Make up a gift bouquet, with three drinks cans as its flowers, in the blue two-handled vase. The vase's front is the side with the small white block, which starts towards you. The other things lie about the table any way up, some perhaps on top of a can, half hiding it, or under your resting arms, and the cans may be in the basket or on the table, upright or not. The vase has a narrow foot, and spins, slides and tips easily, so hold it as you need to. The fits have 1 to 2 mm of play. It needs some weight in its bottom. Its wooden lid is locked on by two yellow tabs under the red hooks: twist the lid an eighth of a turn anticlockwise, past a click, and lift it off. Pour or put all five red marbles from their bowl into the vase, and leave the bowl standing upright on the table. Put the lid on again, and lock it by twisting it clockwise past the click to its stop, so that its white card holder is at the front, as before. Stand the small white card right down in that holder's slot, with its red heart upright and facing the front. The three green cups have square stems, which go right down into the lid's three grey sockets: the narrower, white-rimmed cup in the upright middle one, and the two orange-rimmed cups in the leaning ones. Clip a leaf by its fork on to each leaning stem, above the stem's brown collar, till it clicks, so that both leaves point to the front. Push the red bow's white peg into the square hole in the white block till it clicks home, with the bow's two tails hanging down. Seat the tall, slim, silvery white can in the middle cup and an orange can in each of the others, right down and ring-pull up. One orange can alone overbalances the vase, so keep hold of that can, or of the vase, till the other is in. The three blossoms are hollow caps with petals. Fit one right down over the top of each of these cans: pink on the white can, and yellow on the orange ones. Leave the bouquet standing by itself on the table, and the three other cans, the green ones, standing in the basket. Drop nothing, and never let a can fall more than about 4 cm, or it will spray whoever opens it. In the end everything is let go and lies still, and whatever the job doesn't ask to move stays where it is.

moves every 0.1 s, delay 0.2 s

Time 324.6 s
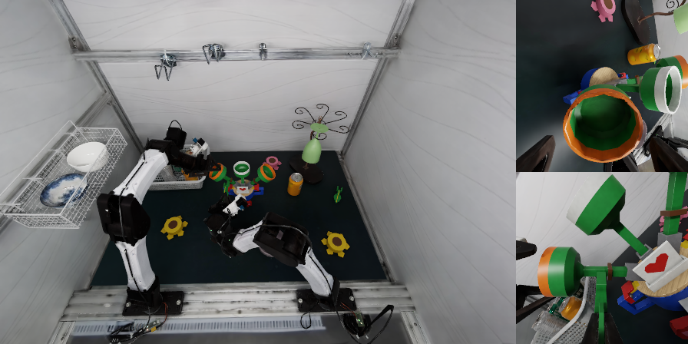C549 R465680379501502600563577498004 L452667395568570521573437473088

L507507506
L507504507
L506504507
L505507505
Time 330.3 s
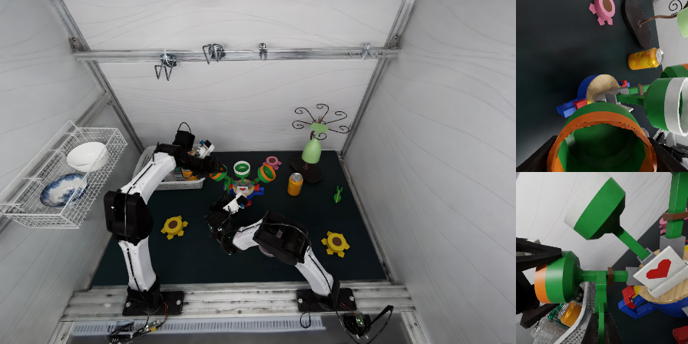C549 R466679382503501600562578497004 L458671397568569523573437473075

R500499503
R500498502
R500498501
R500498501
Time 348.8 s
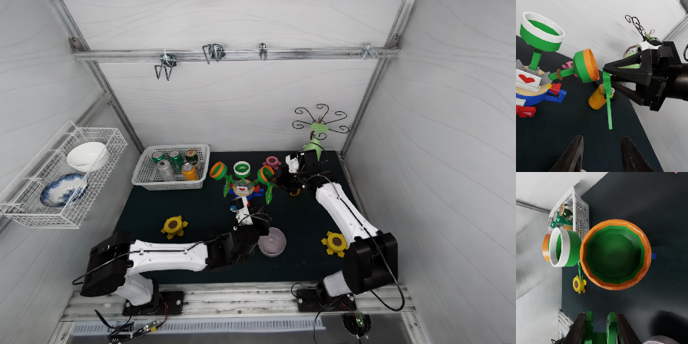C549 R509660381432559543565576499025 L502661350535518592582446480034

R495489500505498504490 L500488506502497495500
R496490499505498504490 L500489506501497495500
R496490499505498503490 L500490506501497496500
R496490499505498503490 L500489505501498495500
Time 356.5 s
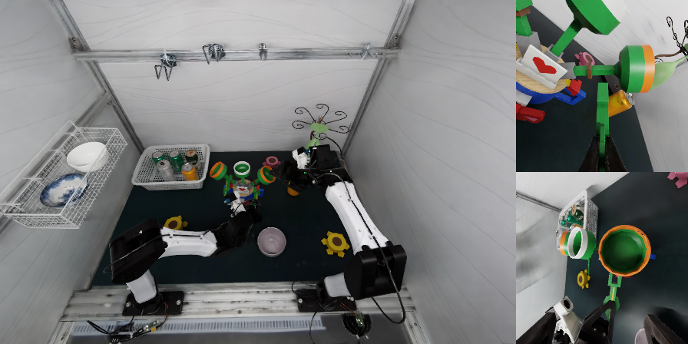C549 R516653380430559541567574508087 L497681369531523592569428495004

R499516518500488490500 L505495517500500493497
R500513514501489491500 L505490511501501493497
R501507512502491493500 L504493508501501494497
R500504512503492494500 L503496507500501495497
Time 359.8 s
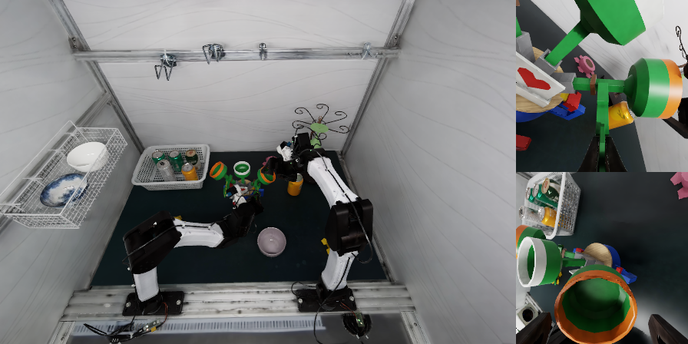C549 R510667393436571530577561521088 L498682378531522593565424496004

R503496496500503500500
R503496496500503500500
R503495495
R503496495
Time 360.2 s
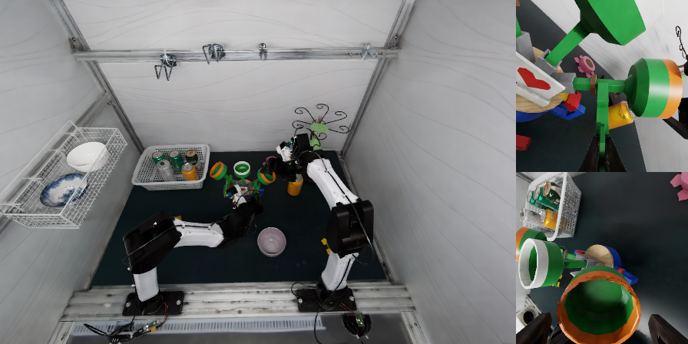C549 R510667394436570531577561521088 L498682378531522593565424496004

R502497496
R500498498
R497502502
R494506504
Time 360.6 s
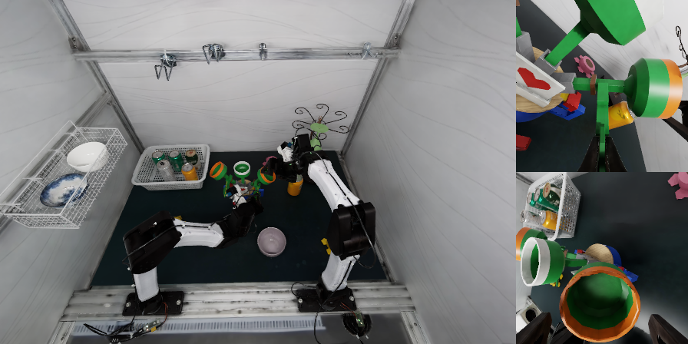C549 R510665393437570532577561519088 L498682378531522593565424496004

R492509506500501500500
R491513507
R493514507
R494515506
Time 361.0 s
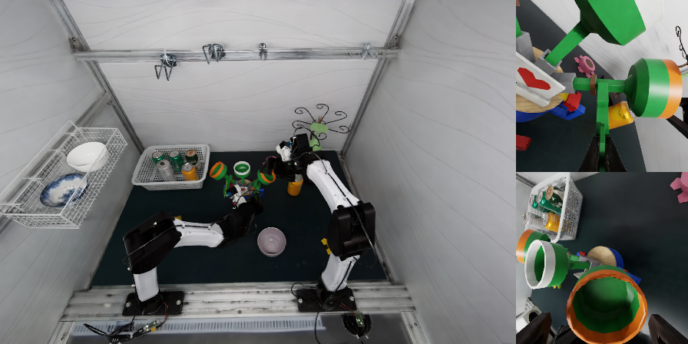C549 R508665393436569534577561520088 L498682378531522593565424496004

R494517506
R493519505
R493519505497499500500
R493518506497499500500
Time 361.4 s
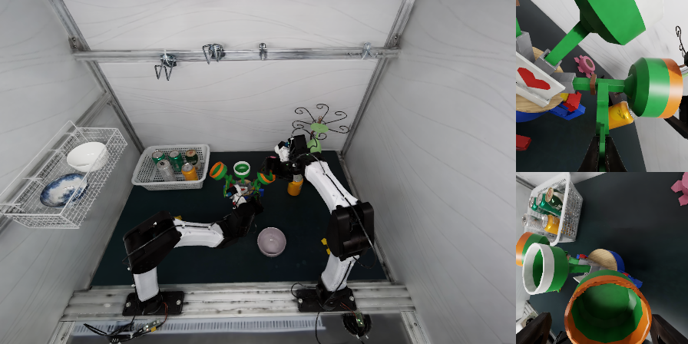C549 R507666394437569535577560520088 L498682378531522593565424496004

R493519506497499500500
R494517504497499500500
R496515503497499500500
R497514503497500500500
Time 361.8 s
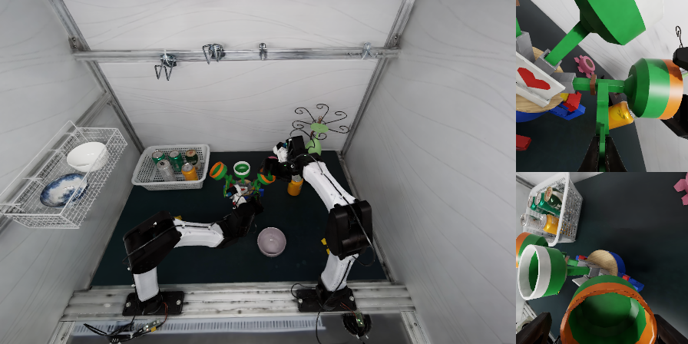C549 R505668395437569535577560520088 L498682378531522593565424496004

R497514503496500500500
R497514503496500500500
R497514502497499499500
R498512502497499499460
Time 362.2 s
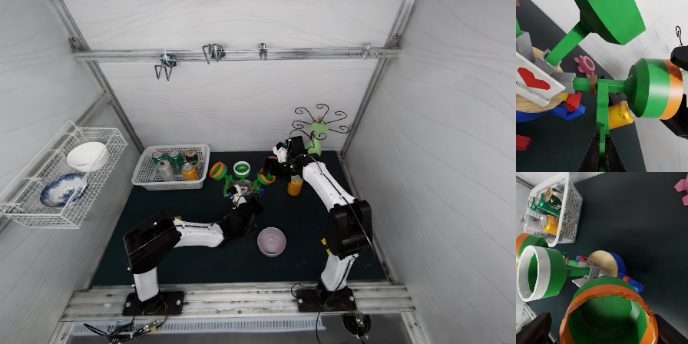C549 R505669395437569535577561520088 L498682378531522593565424496004

R499506501499499500460
R500502501500500500460
R500502500500500500460
R500502500500500500460
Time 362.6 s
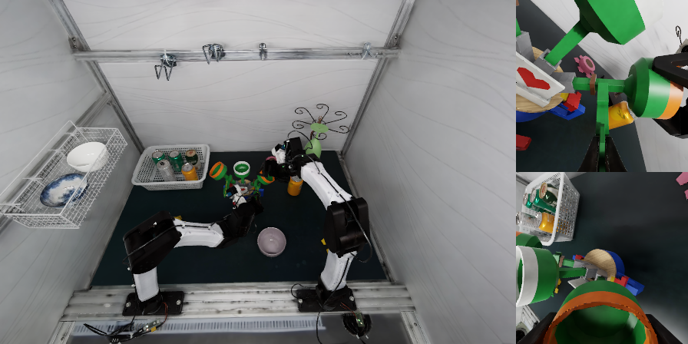C549 R504671395437570533577561519075 L498682378531522593565424496004

hold
hold
hold
hold
hold
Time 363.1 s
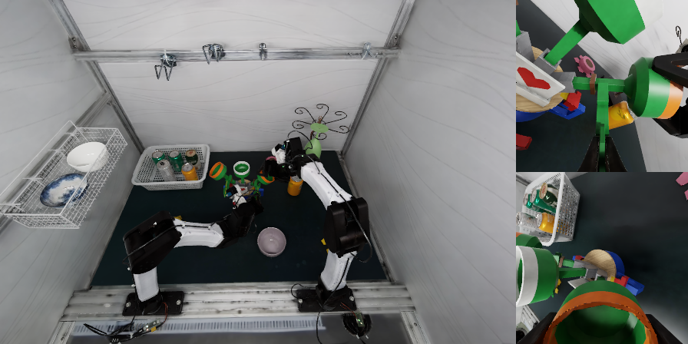C549 R504671395437570533577561519075 L498682378531522593565424496004

hold
hold
hold
hold
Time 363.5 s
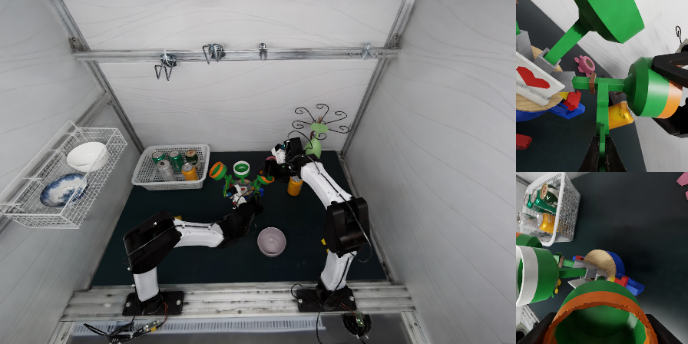C549 R504671396436570533577561519075 L498682378531522593565424496004

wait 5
L500501501
L500500502
L500500503
L500499504
L500499505500499499497
L501498505
L501498504
L501498504
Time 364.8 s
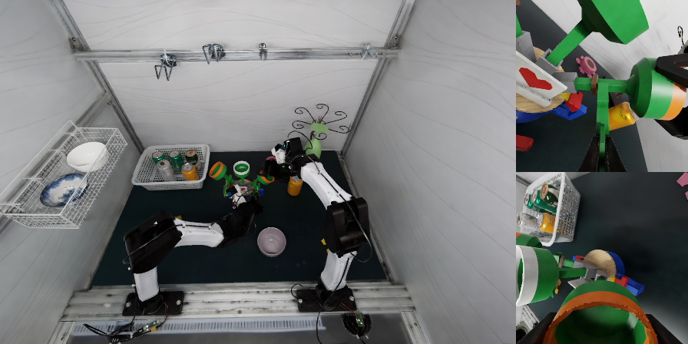C549 R504671396436570533577561520075 L498683378530522593565424497004

L501497504
L501497504
L501497504
L501498503
L501498503
R501501498 L501498502
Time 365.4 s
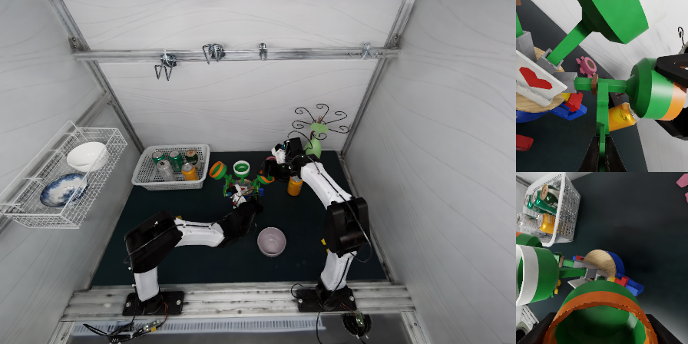C549 R504671396437569534577561520075 L498683379530522593565424497004

R501501498 L501498502
R500501498
R500501498 L501500497
R500501498 L501500497
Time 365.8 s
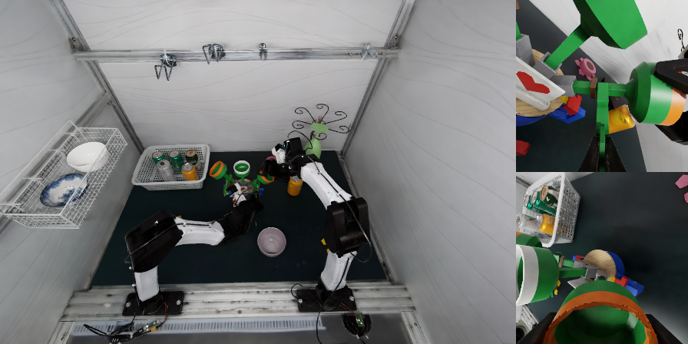C549 R504671396437570534577561520075 L498682380530522593565424497004

R501501498 L501500498
R500501498 L501500498
R500501498 L501501498
L501500498
L500500498
L500500498
L500501498
L500501498
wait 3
L500500499501502500497
L501499499501503500497
L500499499502504500497
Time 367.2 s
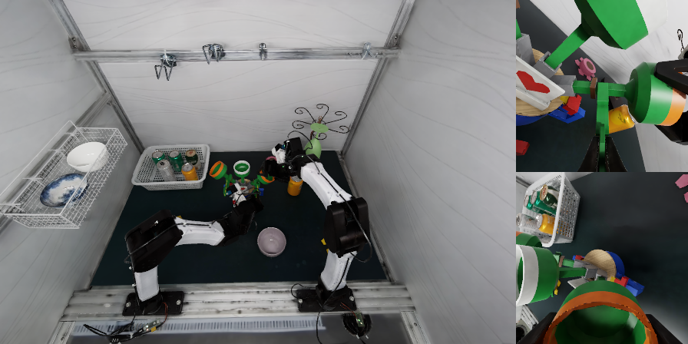C549 R504671396437570534577561519075 L498682380530521593564423497004

L499499500502505500497
L499499500502506501497
L499499500502507501497
L497500501502506502497
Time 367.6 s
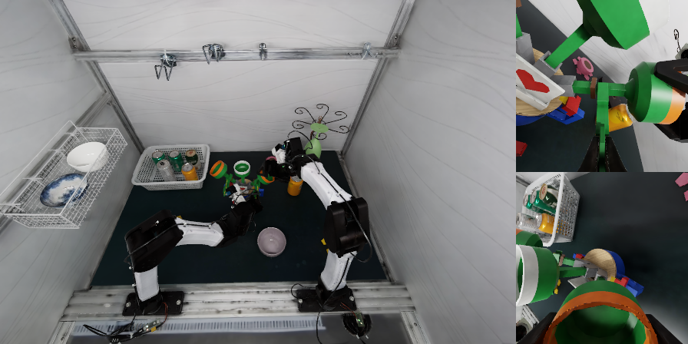C549 R505671396437570534577561519075 L498682379533519592563422494004

L496501501501505502497
L497501501501504502497
L498500502500503502497
L499500503500502502497
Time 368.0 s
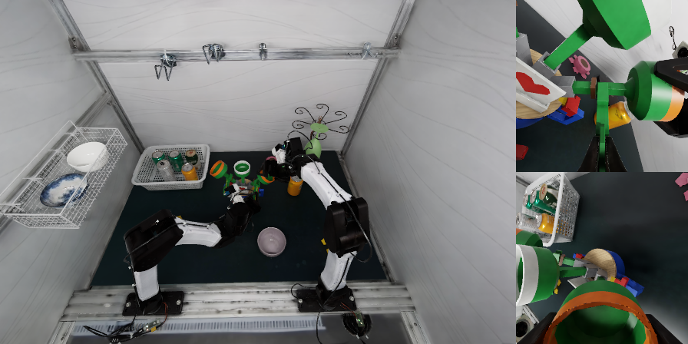C549 R505671396437570534577561519075 L497683379537517591562422490004

L499500505
R499501498499499500490 L499499506
R499502496 L498499507
R497503493497498501490 L498497510500500502497
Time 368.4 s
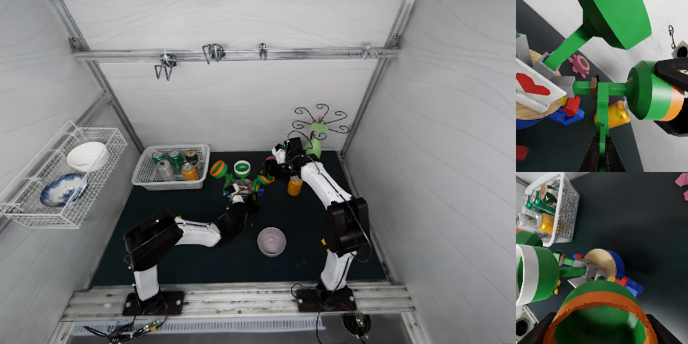C549 R505671396437570534577561519075 L497683380538517591562422489004

R496504489495497501490 L497496513501500501497
R495506486493496501490 L496495517
R493507482491496502490 L496493520501498500497
R492508480491495502490 L496493520
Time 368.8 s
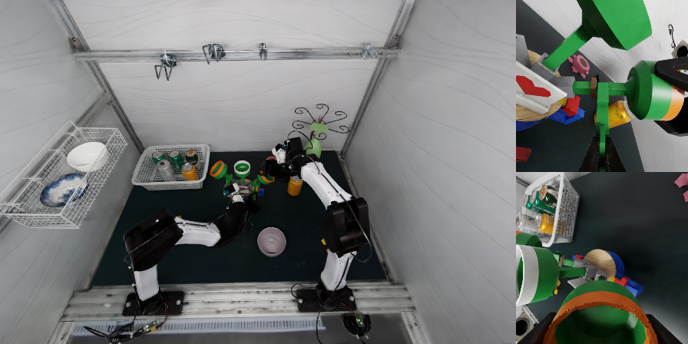C549 R505671396437570534577561519075 L497683380538517591562423488004

R493509480491496501490 L497493517502497500497
R494509481491497501490 L496494513502497500497
R494509482491497501490 L496494512502497500497
R494509482491497501490 L496494511502497500497
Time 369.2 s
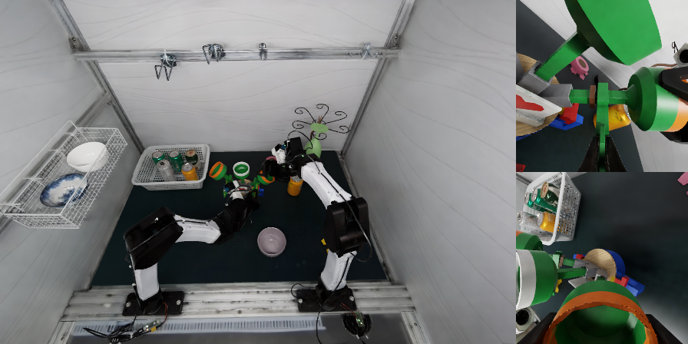C549 R504671395436570532577561520075 L497682383539518590562422488004

R494509483491497501490 L497495510502497501497
R495508485492498501490 L499496508501498501497
R497506488494498501490 L501498505
R497505491495499501490 L502499503501499501497
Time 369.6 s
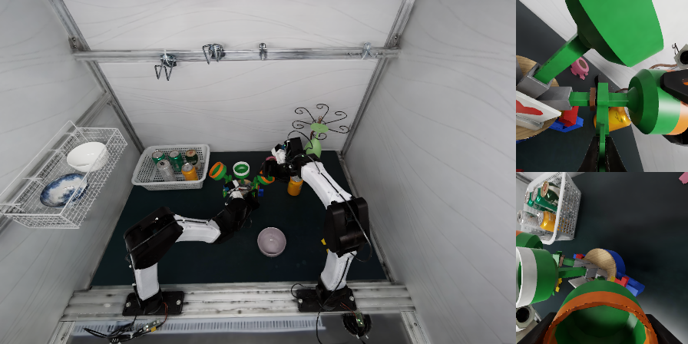C549 R504671395436570532577561520075 L497682383539518590562423488004

R498504493496499500490 L502499502
R499503496497500500490 L503500500500500501497
R500502498498500500490 L504501499
R500502498 L504500500
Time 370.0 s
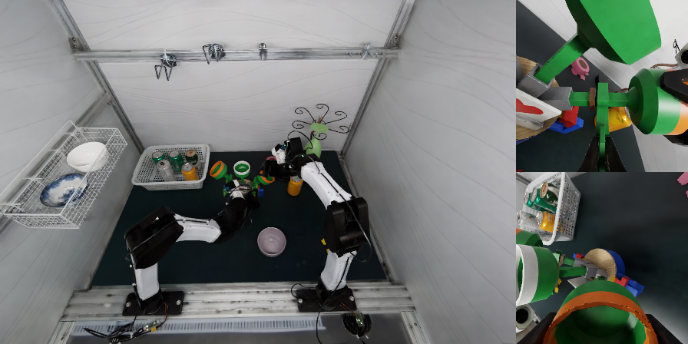C549 R505671395436570533577561520075 L497682383539518590563423488004

R501501500499501500490 L504500500
R502499503501501500490 L504500500
R501500503 L504500499
R501500502 L504501499
R501500502 L503501499
R501500502 L503500499
R501500502 L502500499
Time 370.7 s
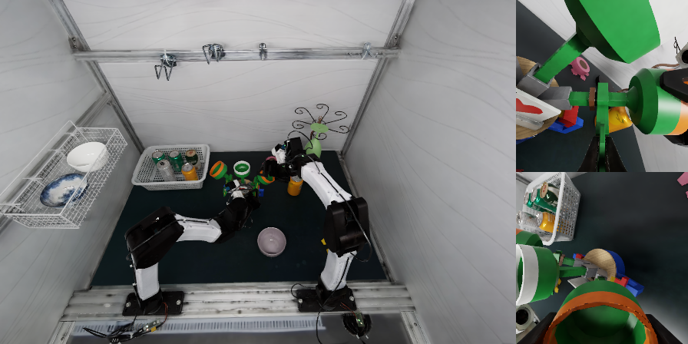C549 R505671395436570533577561520075 L497682383538518591563423489004

R501500502 L502500499
R501500502 L502500499
R501500502
R501500502
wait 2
L501500500500501500519
L501500500500501500519
L501500500500501500514
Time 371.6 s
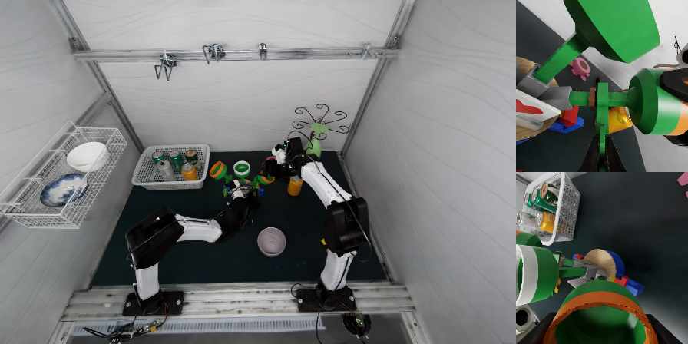C549 R505671396436570533577561520075 L498682383538518591563423489008

L498502500
L497502500
L497502500
L494496498500498498500
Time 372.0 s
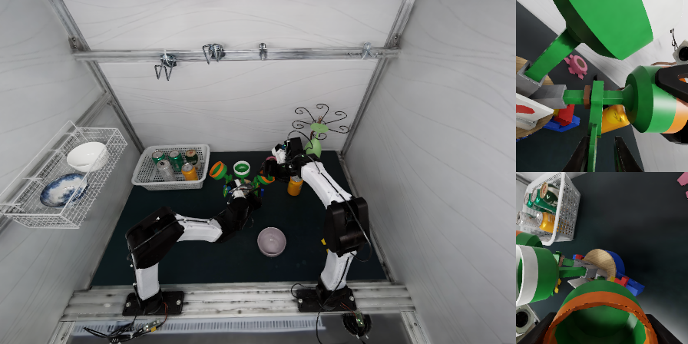C549 R505671396436570533577561519075 L499682383540518590563423488021

L492490496501497495500
L489490490501497495500
L486489484501497496500
L483486477501497496500
L484481473502497495500
L482487472499498498500
L479496474496498501500
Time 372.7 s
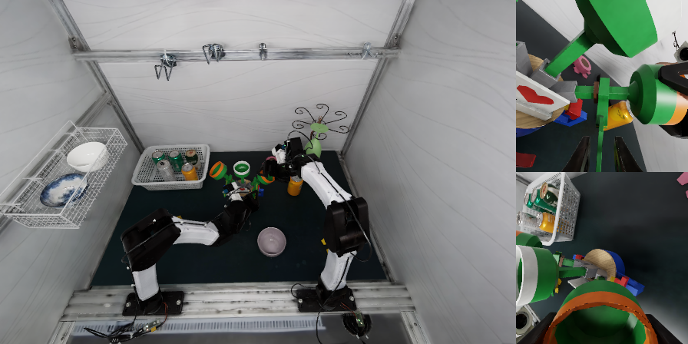C549 R505671396436570533577561519075 L495682378539518590563423488021

L470504478491499505500
L464511481487500509500
L458516480485501513518
L455521478484502516518
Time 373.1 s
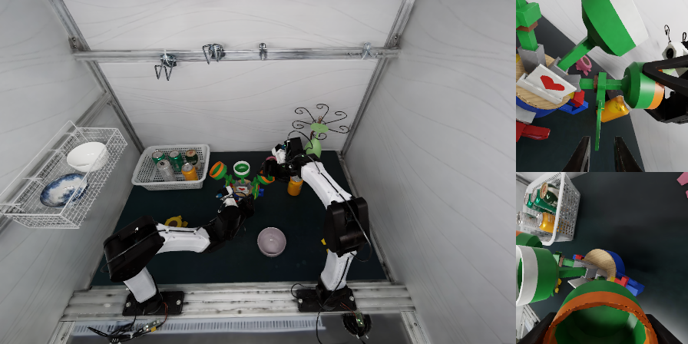C549 R505671396436570533577561519075 L489679371539523589565424491021

L460524480485502516509
L459523483487501515519
L455520487488500515519
L450516489490499514510
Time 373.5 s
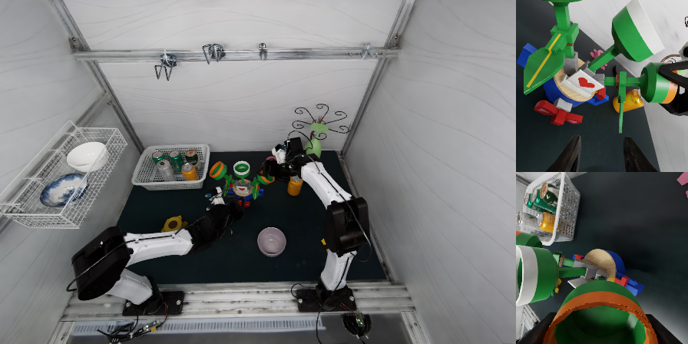C549 R505671396436570533577561519075 L479680367537536585572431498048

L448509494494497514518
L450507497496497514518
L450507501497496514509
L451505506500495514513
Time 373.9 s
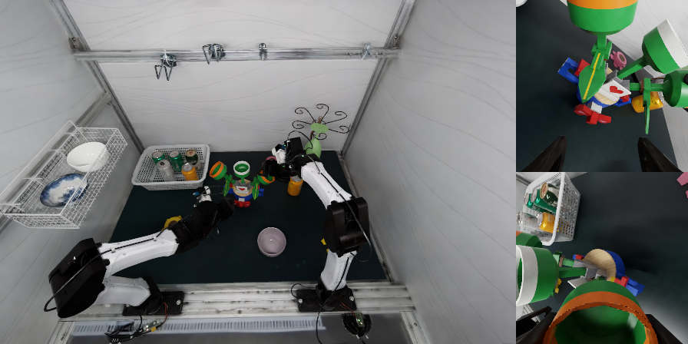C549 R505671396436570533577561519075 L464680367530544585579439504074

L453502509502495514513
L455500512503494514507
L468500507502496511500
L469498509503496511500
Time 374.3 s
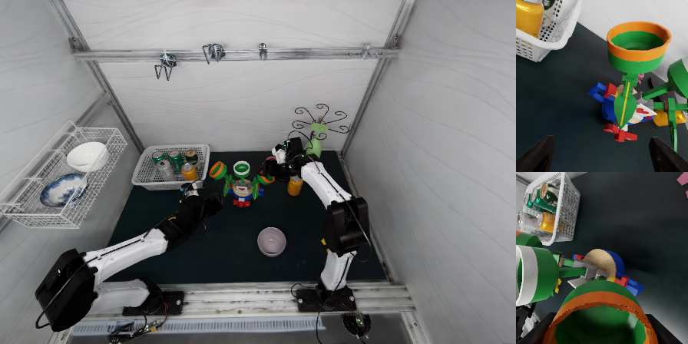C549 R505671396436570533577561519075 L449679372518544588585448509087

L467495513505495511500
L460491519507492512500
L470491515507494509500
L472492516506494510500
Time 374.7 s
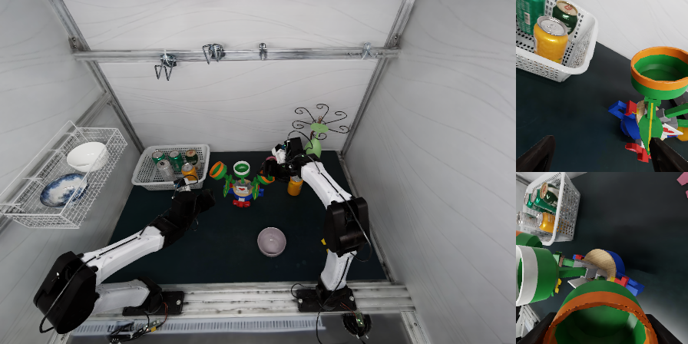C549 R505671396436570533577561519075 L439678377508543590589457513087

L469491519506493511500
L461490524507490513500
L470487519507492510500
L470485520507492510500
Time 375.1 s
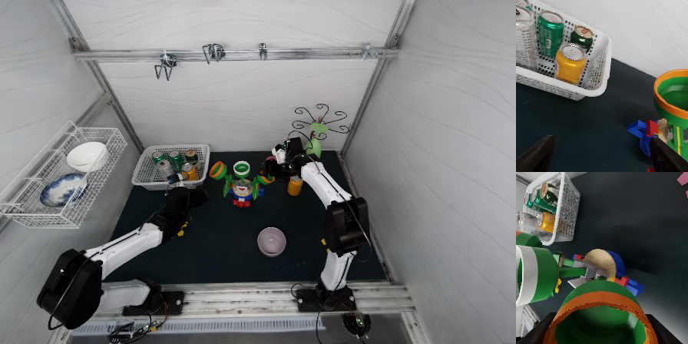C549 R505671396436570533577561519075 L430679382498541591593467517087

L467484522507492511500
L459486526507490513500
L467488520505491510500
L468490519504492510500
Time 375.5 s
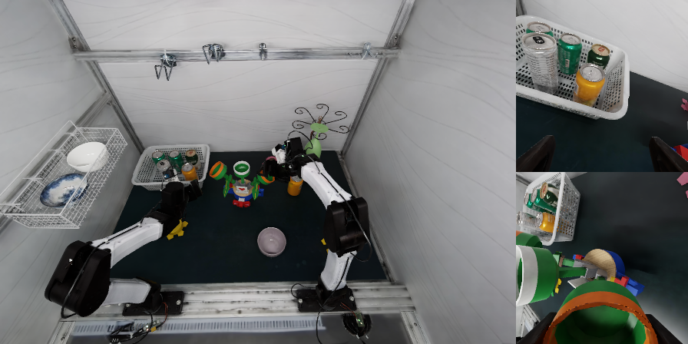C549 R505671396436570533577561519075 L420678389487537592595476523087

L467492520503492511500
L459495523502490512500
L468496517501492510500
L469498517501492509500
